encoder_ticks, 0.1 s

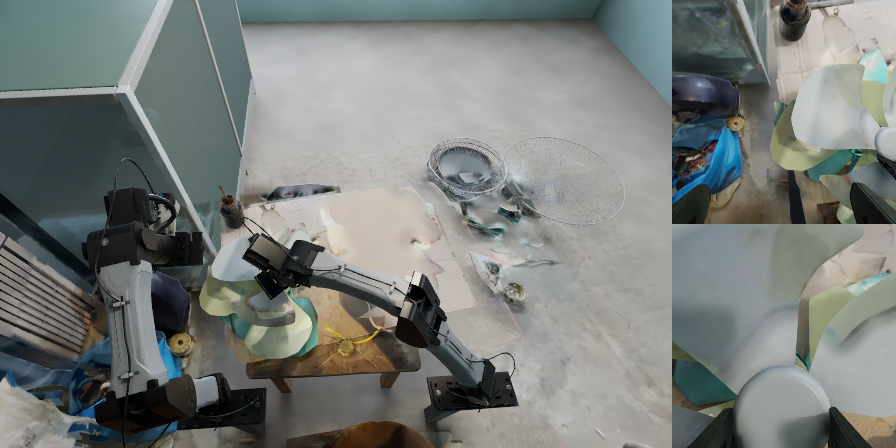R joints 63 132 128 -60 11 22, 276 168 147, 36 30 -88, 63 -78 -1, 59. L joints 12 76 97 -83 5 11, 273 354 305, 47 1 -88, 1 -100 0, 92. Camera -142 31 987, 56 -3 -83, -6 -100 -1
2764,3548,3509,1362,2169,2296,59,2185,2914,3152,1100,2108,2170,92

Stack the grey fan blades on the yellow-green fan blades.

2772,3537,3493,1365,2184,2307,18,2185,2914,3152,1100,2108,2170,92
